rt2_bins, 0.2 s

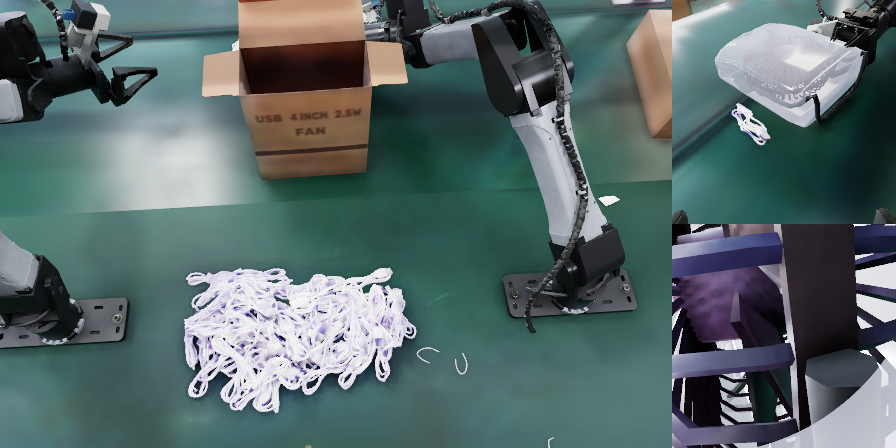R 507 -31 51, 20 93 -31, -13 -28 -95, 40. L 411 278 149, 53 -80 -28, -83 -55 1, 85. Camera -235 -30 809, 43 -1 -90, -6 -100 -2

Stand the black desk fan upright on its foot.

0 120 127 128 127 128 128 255 128 128 128 128 128 128 21
